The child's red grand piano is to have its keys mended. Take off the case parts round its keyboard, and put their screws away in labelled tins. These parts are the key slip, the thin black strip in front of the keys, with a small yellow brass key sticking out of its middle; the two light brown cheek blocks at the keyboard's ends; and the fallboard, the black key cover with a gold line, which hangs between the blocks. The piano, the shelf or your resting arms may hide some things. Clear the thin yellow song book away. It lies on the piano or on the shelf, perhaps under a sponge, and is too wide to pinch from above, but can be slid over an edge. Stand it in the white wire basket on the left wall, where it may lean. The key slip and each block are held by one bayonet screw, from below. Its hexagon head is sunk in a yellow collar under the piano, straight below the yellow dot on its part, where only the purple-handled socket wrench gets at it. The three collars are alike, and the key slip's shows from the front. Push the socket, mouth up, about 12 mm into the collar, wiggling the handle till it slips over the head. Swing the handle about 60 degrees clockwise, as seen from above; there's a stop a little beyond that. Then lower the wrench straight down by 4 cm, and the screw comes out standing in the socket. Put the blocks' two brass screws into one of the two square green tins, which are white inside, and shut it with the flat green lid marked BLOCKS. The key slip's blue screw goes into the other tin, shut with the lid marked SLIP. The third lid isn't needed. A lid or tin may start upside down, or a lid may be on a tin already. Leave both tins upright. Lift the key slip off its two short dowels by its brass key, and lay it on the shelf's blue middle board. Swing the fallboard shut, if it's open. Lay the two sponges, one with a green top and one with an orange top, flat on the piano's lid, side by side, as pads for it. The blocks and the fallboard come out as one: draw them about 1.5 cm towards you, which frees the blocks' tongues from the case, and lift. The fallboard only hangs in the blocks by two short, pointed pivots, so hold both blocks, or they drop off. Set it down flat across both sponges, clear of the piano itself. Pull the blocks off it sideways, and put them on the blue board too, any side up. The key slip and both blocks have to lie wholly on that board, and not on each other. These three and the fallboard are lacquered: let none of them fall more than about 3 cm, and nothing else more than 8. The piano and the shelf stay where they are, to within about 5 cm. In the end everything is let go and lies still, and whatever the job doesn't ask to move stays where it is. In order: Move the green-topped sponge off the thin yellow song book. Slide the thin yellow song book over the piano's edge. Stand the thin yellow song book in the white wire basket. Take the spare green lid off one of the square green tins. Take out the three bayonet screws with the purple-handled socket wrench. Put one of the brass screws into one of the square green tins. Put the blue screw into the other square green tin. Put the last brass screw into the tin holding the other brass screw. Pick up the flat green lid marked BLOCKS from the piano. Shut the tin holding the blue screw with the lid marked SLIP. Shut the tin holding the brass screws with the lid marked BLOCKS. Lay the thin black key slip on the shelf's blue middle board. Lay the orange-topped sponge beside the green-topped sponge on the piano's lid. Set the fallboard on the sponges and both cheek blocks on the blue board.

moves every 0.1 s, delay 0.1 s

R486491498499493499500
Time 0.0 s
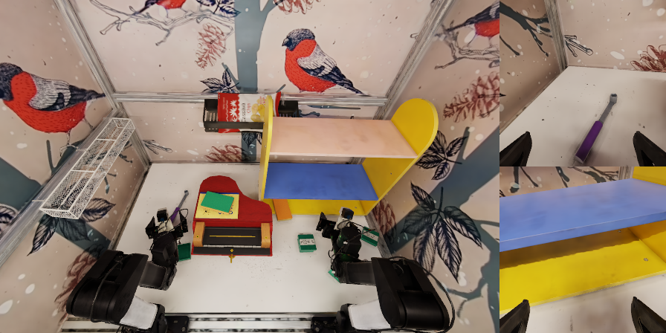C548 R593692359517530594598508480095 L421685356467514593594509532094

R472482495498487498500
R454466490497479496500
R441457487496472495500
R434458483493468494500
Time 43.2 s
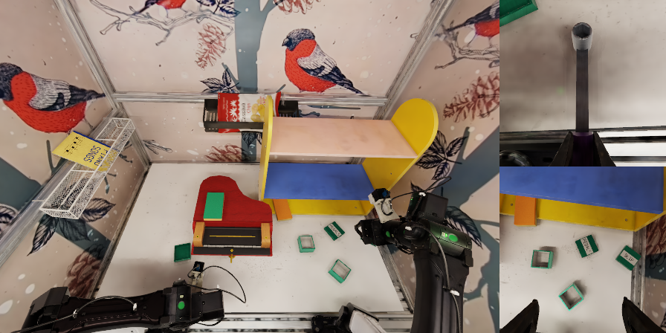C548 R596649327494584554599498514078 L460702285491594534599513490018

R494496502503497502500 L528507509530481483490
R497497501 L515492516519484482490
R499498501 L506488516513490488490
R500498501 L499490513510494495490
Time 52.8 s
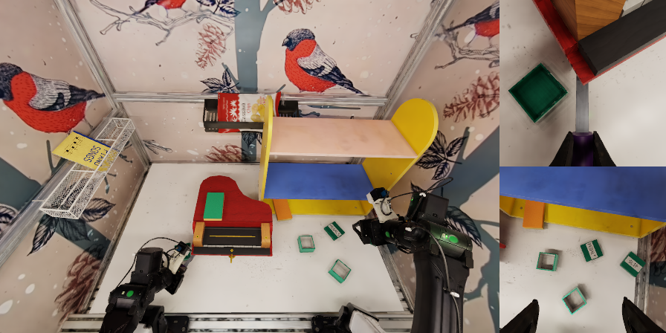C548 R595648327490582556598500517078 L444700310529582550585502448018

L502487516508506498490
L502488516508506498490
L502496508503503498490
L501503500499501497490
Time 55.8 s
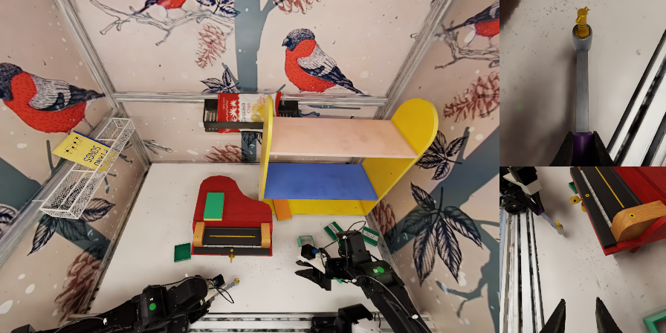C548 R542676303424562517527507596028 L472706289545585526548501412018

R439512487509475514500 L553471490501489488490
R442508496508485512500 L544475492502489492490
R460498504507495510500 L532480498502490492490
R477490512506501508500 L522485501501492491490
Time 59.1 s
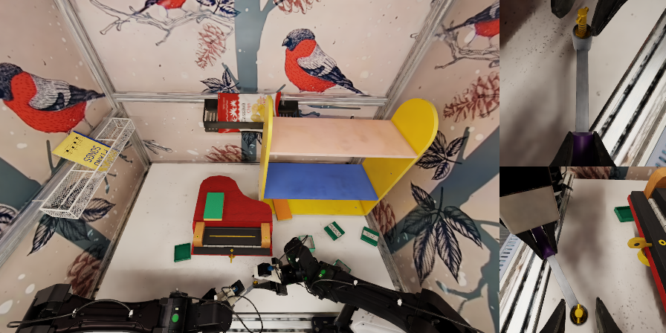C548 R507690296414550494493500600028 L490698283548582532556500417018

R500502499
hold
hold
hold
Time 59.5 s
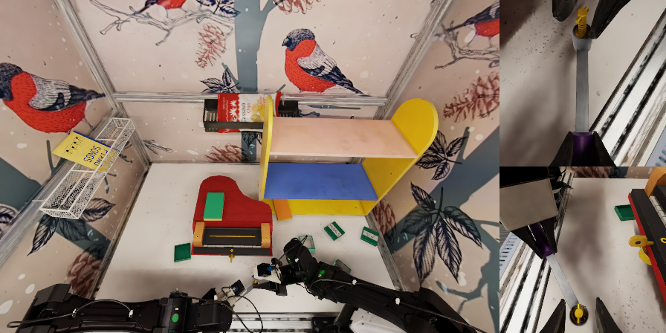C548 R507691296414551494493501600028 L490698283548582532556500417018

hold
R500499500500500500472
R500499500500500500472
R500499500500500500490
R500500501500500500495
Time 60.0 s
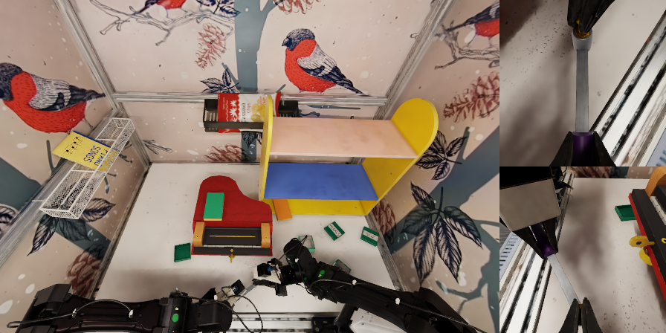C548 R507691296414551494493501600006 L489698283548582532556500417018

R500499500500500500495
R500499500500500500495
R500486501
R500472501
R499468501
R499471501
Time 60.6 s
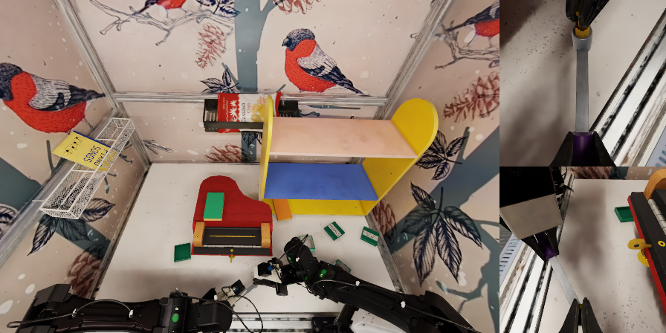C548 R507687296414550494493500600006 L490698283548582532556500417018

R501487499
R502497498498500498495
R501498499
R500495500
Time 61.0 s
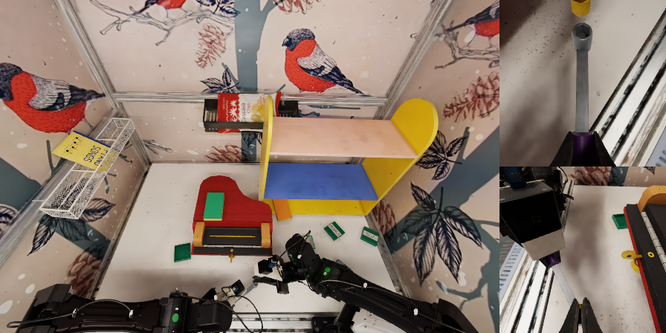C548 R507683296414550494493500600006 L490698283548582532556500417018

R499495500
R499495500
R499495501
R499495501
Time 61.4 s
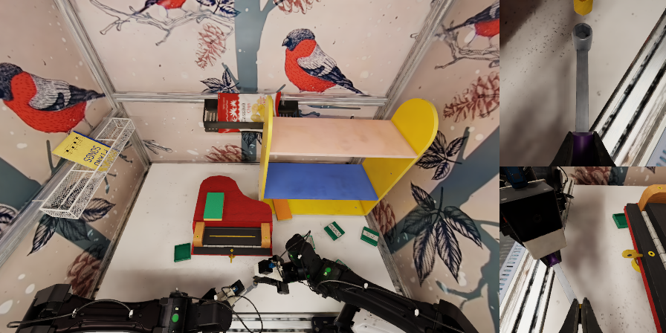C548 R508683296414551494493501600006 L489698283548582532556500417018

R499495501
R499497501
hold
hold
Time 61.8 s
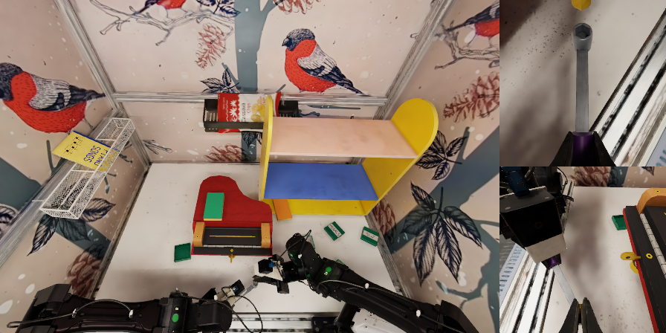C548 R507682296414550494493500600006 L489698283548582532556500417018

hold
R514501501 L503503505500493500490
R529502502499500499495 L506506511500486500490
R543505512496512496495 L510510522500474500490
R549511518492521493495 L516507531501464497490
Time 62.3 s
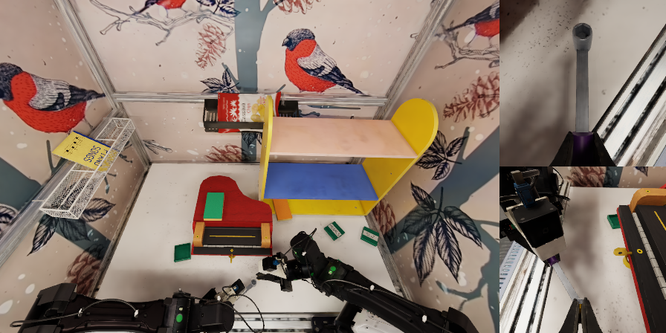C548 R512680299413550498498499600006 L488701284541584535561502421018

R545512522489528491495 L522502535503459494490
R541512527488532490495 L524500538504456492490
R539515529487536489495 L518502536504455494490
R540514533487538489495 L511504534504454496490
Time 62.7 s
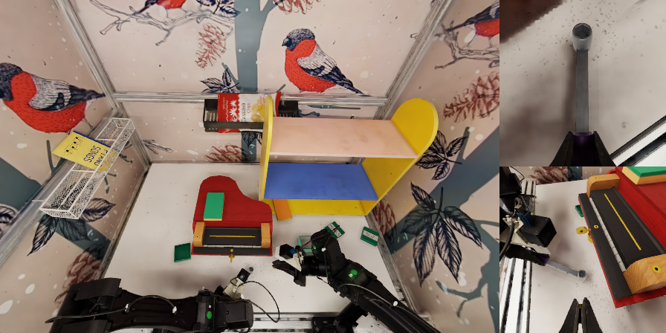C548 R525678307418554520525503597006 L493707292523585547585505448018

R541515536487540489495 L505501528505454498490
R542516539488541490495 L499500523505455499490
R542519539488541490495 L492497516505455500490
R543521540489542490495 L486495512505455502490
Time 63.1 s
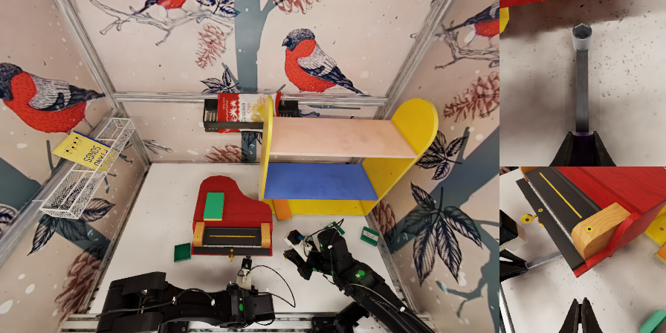C548 R536681317435564541559508580006 L500709298505584554599502487018

R542519542492542491495 L481495507503455504490
R542517545494542492495 L479495504502457505490
R543517546496543493495 L481491503503467504490
R543514548499543493495 L485487501503476503490
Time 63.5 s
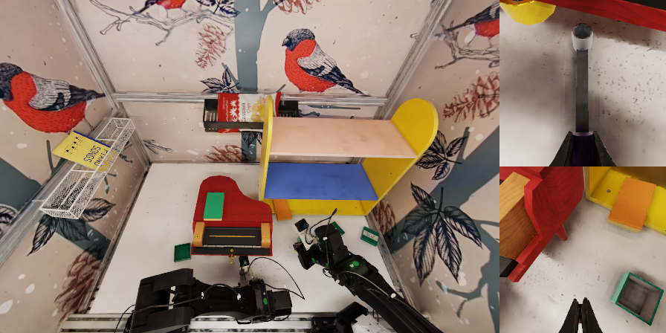C548 R548689327462576553586509550006 L502709300486584553596499527018

R542514543498542492495 L485488499502486504490
R542516538497541491495 L486492500501491505490
R532509527499530494495 L484497499500495507490
R522502517502520496495 L485498499500497508490
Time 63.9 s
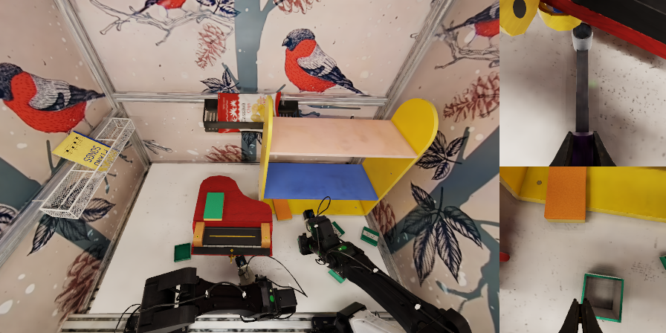C548 R558696338490583556599502515006 L502706301482583552591494541018

R513498510504511498495 L486498500500498508490
R508497508503507499495 L487498500500499508490
R506498507503504499495 L488498500500499507490
R505498506503503499495 L490498500500499505490
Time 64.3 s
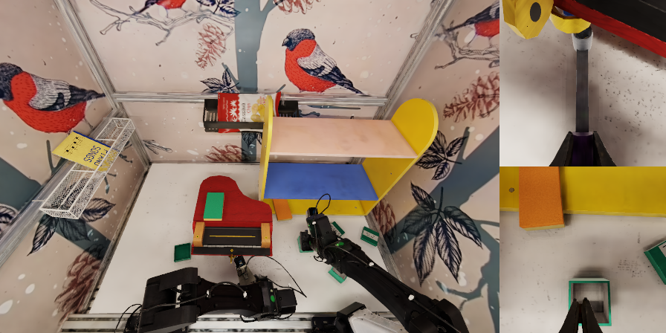C548 R561696340497582557600501504006 L500706300478583552590497542018

R505499505502503499495 L493498501500500504490
R503500503 L496499501
R502501501 L499499501
hold
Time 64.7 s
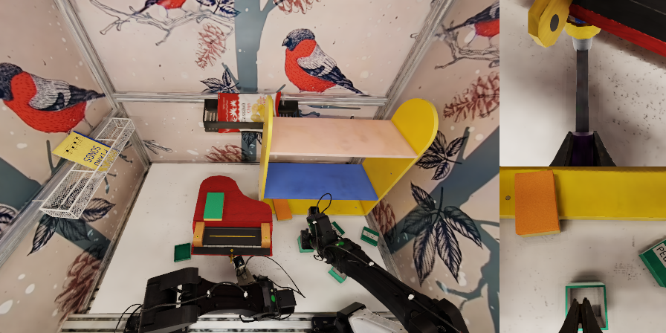C548 R562695341499581558600500501006 L498706300475582551590501543018

hold
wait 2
R501517493498499499495 L501494501501500499490
R501532487497499499495 L502487501501500498490
R502539486497499499495 L501484501
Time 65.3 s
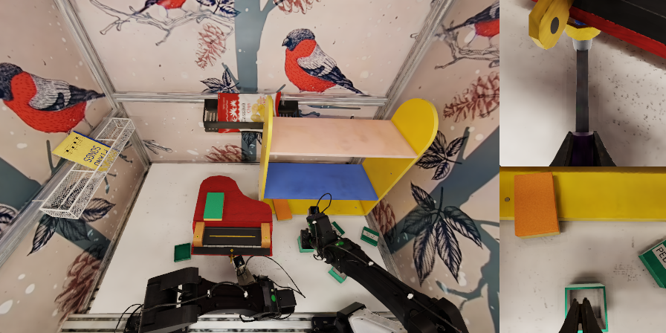C548 R563696341499581559600500501006 L498705300475582552590501543018

R502539487497499499495 L501482501
R499524499 L499484500
R496515507504500502495 L499485500500500499490
R497509506504499501495 L499488500
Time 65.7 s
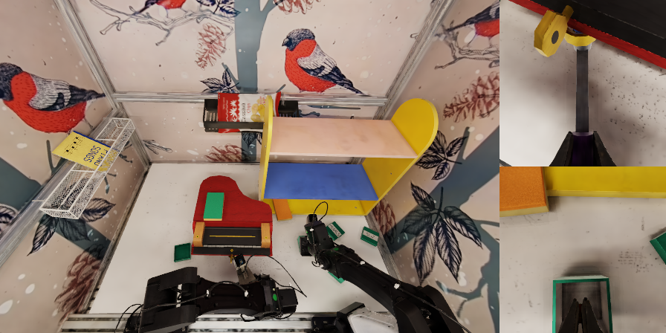C548 R564706338501583556600498501006 L499703300474582552590501543018

R498507501 L499489500
R499506497500499500514 L499491500
R500506495499499500510 L500491500
R501507494498499499507 L500493500
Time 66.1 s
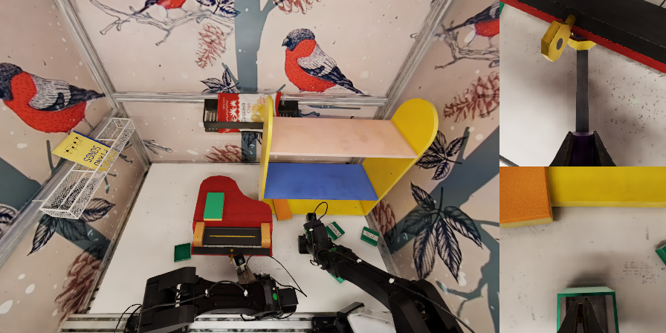C548 R563707341499580560600500501012 L498702300474581552590502543018

R501508493 L500496500
R501508493
R501506494
R500503497
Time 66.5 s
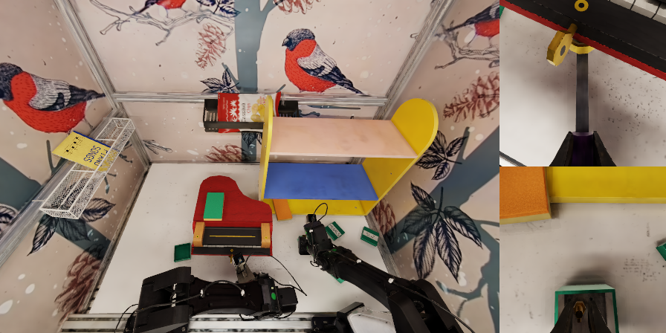C548 R563708340500581559600500501016 L498700300475582552590500543018

hold
hold
R500487499
R500473499
R500464500
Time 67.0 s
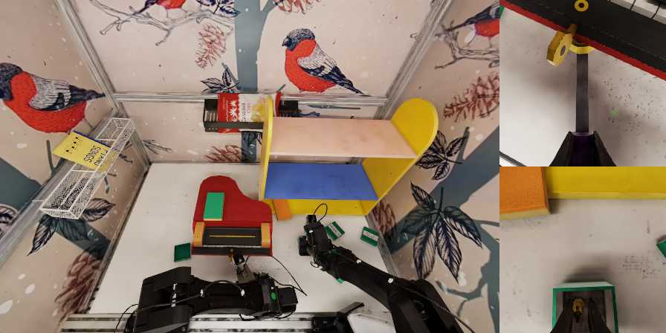C548 R563708339500582558600499501016 L498700300475582552590500543018

R499458503
R500472500
R501487496
R502495495
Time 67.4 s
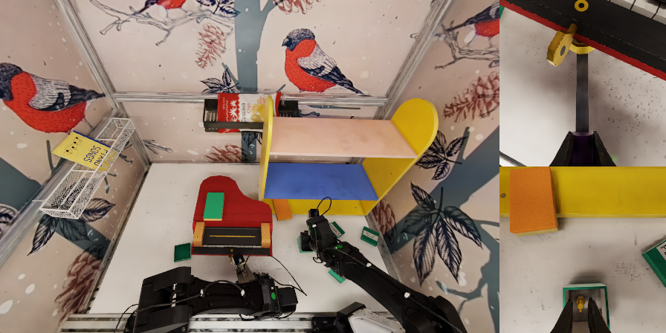C548 R563698340499580559600500501016 L498700301475582552590500543018

R501494498
R500492501
R499491502
R498490503
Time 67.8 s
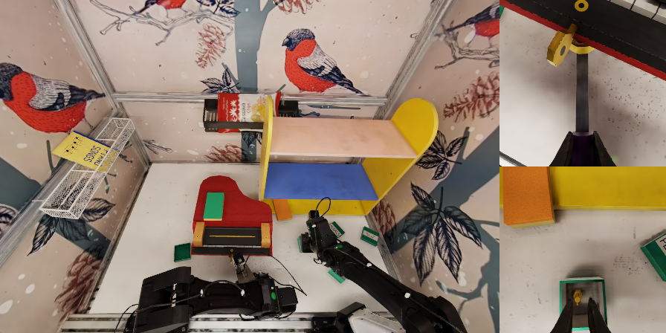C548 R563699339500582557600499501016 L498700301475582552590500543018

R498492503
R499496501
hold
hold
